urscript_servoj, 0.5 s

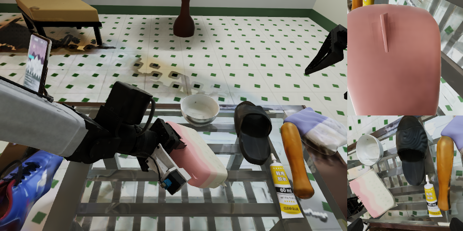R joints -21 84 90 -82 -24 2, 292 -321 258, 35 30 -89, -28 -87 -41, 94. L joints -41 99 43 15 23 106, 275 -41 70, 27 -74 -62, -26 56 -79, 46. Camera -34 -2 480, 72 -5 -69, -4 -100 3
servoj([-0.3717, 1.4727, 1.5635, -1.4253, -0.4148, 0.0396]) # right
rq_move(1) # right
servoj([-0.7099, 1.7341, 0.7442, 0.2538, 0.4009, 1.8441]) # left
rq_move(132) # left

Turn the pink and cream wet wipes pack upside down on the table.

rq_move(0) # right
servoj([-0.7078, 1.7728, 0.7252, 0.3552, 0.3915, 1.8590]) # left
rq_move(161) # left
